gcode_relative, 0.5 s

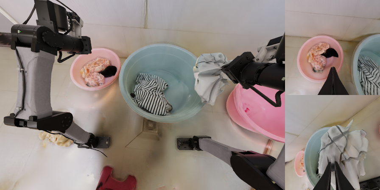R 292 -313 411, 68 1 -73, -47 -77 -44, 10. L 452 274 359, 66 -5 -75, -3 -100 4, 0. Camera 56 -3 728, 37 2 -93, 2 -100 -1

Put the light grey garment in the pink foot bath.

T1 G91 G1 X0.4 Y-1.1 Z0.1 A-0.1 B0.1 C-0.1 S0.0
T2 G91 G1 X0.5 Y0.5 Z1.1
